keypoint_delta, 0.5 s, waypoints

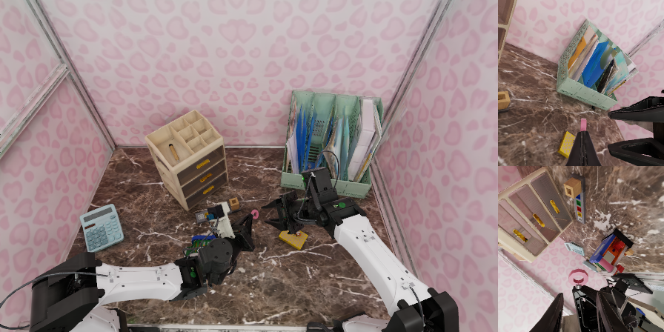R 46 682 384, -75 61 27, 21 60 -77, 37. L -9 693 376, 45 15 88, 74 -61 -28, 3. Camera 912, -1 77 63, 100 1 0

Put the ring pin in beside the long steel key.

R501497498497493503498500497 L500500500498504500504498498
